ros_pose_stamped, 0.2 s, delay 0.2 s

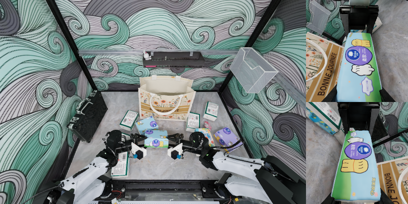R 216 -20 133, 32 91 -27, 61 2 79, 50. L 211 92 138, 31 -92 -25, -62 0 -79, 50. Camera -58 59 802, 65 0 -76, 0 -100 0
right_pose: {position: {x: 0.2155, y: -0.0196, z: 0.1326}, orientation: {x: -0.363, y: -0.708, z: -0.600, w: 0.079}}
right_gripper: {position: 0.0499}
left_pose: {position: {x: 0.2111, y: 0.0916, z: 0.1380}, orientation: {x: 0.361, y: -0.702, z: 0.607, w: 0.089}}
left_gripper: {position: 0.0498}

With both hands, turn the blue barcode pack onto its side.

right_pose: {position: {x: 0.2182, y: -0.0174, z: 0.1414}, orientation: {x: -0.336, y: -0.707, z: -0.620, w: 0.053}}
right_gripper: {position: 0.0817}
left_pose: {position: {x: 0.2166, y: 0.0930, z: 0.1405}, orientation: {x: 0.346, y: -0.703, z: 0.619, w: 0.049}}
left_gripper: {position: 0.0095}
